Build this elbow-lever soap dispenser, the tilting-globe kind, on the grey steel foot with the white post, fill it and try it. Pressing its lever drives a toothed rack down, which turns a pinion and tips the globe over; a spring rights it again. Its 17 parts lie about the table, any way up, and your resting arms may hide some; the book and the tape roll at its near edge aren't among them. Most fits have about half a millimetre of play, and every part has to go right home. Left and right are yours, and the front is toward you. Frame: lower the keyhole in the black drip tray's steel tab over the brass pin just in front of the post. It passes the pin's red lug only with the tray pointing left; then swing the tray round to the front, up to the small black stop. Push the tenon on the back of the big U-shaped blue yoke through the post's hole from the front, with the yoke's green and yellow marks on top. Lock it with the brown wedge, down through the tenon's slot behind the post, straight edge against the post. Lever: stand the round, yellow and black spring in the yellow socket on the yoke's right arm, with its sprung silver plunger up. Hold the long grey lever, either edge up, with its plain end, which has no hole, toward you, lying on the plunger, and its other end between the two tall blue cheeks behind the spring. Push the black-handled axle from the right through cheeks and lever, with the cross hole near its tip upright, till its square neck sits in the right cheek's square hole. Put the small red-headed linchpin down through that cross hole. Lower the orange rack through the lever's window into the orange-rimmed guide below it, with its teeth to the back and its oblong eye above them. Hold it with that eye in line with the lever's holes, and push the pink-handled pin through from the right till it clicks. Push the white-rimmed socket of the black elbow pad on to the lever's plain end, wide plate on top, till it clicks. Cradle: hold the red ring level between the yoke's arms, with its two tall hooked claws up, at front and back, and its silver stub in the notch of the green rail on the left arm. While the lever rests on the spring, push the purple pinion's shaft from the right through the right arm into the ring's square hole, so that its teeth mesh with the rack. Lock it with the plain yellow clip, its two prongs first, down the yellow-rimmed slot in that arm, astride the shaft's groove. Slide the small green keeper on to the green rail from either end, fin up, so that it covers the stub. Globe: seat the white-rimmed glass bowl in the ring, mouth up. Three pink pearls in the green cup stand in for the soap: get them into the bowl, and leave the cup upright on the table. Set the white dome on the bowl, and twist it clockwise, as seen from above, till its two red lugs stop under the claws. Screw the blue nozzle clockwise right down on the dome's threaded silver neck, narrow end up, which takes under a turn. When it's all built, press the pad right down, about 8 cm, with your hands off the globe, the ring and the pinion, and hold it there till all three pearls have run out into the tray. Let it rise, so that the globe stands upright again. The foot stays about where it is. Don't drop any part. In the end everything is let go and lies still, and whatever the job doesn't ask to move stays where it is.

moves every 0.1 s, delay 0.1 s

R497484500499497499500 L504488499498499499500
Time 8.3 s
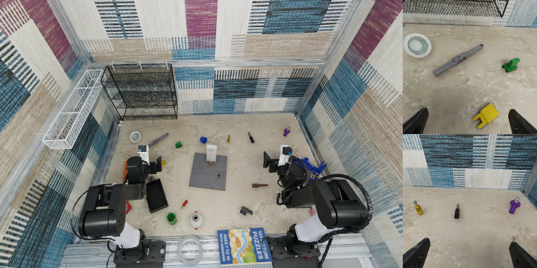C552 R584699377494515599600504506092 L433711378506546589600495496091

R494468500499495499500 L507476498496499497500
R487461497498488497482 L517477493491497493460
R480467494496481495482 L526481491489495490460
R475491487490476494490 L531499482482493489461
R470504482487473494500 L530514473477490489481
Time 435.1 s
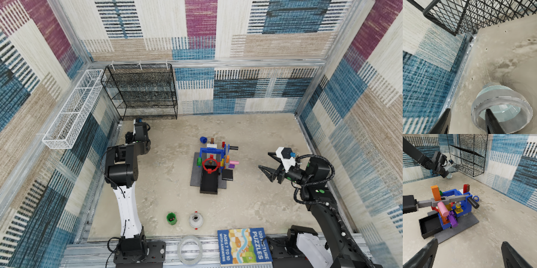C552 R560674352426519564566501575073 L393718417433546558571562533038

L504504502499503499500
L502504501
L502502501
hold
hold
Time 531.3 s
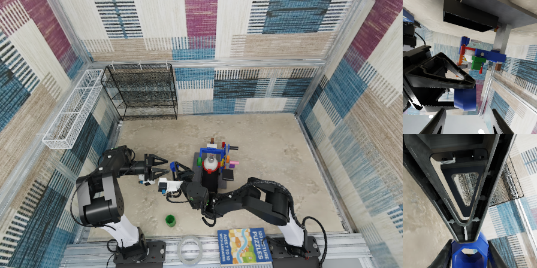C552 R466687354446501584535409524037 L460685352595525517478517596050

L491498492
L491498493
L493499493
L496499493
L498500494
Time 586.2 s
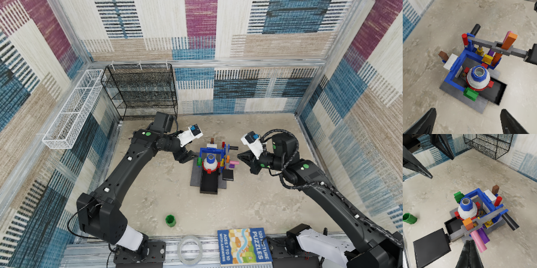C552 R531666351428551547561513578000 L488669361565570531539504408073

R489509481489508480500 L488490504510487483500
R489504484492505484500 L489497503507489487500
R491505482495505482500 L487494500508489485500
R495509479496506479500 L486492500511488483500
R495516482498505483500 L479501491511487480500
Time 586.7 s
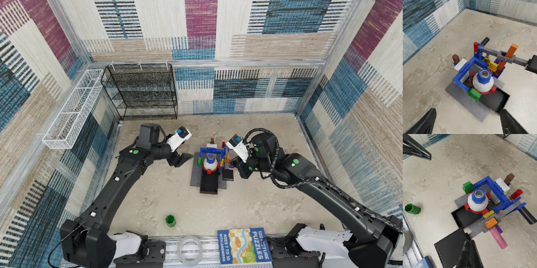C552 R523667343443570542565507576000 L482667358570553548554504416073

R501523490499505488500 L477500487513486479500
R512522501499507493500 L481499489515489479500
R511515503500505495500 L486499492514491482500
R507505503501504498500 L490500496512494485500
R505502502501503499500 L493499498510495488500
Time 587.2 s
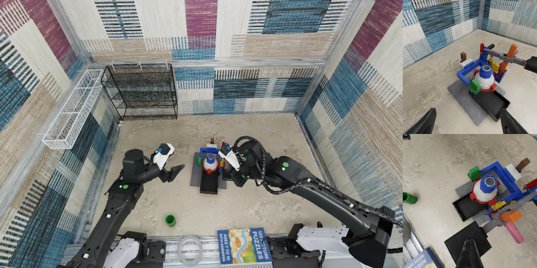C552 R522672339450576541565502576000 L473670350571534562566501425073

R504502502 L495501501508496491500
R504502502 L497504503506497494500
R503501501 L498506505505498496500
R502499501 L498509505503498497500
R501498501 L498510504503498498500
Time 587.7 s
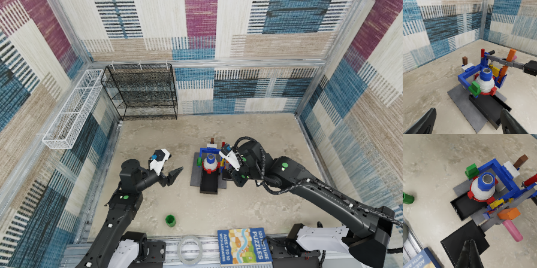C552 R523673339452577542567501574000 L472672349571524566568500427073

R500498501 L498511504502498498500
L498511503502498498500
L498508504502498499500
L498505504
L498503504
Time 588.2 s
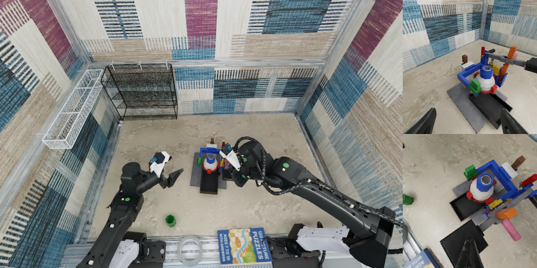C552 R523672340451576543567501574000 L472674348571522566568500427073

L498503504
L498504504
L498504504
L498504504
L499503504
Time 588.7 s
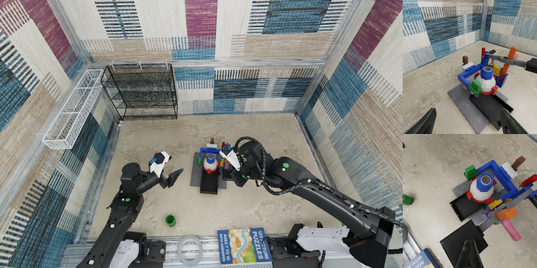C552 R523672340451576543567501574000 L472675349571521567568501427073

L499502503
L499502502
L499502501
hold
hold
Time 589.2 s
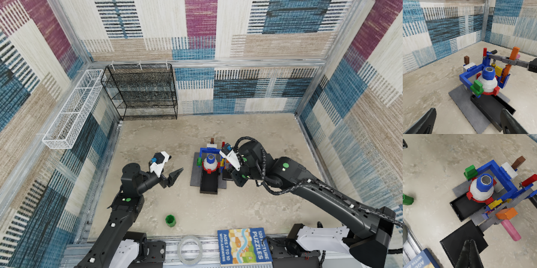C552 R523672340451576543567501574000 L471675349571520568569501428073

hold
hold
R500503499
R500506498501499500500
R500508497
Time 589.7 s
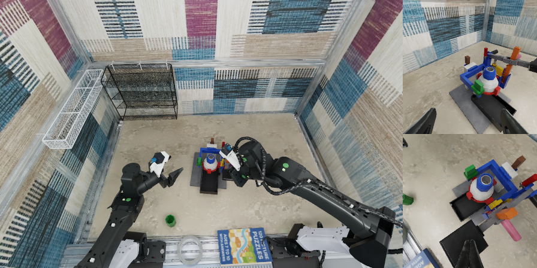C552 R523673340452576543567501574000 L471675350570520568569501428073

R499506497
R498504498
R498507497
R498511496
R499513495
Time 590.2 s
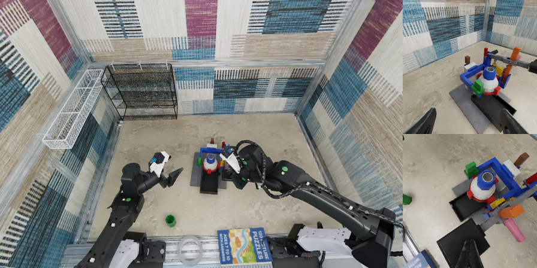C552 R523676339450575544567501574000 L471675350570520568569501428073

R499514494
R499514494
R499514495
R499514495
R499515495
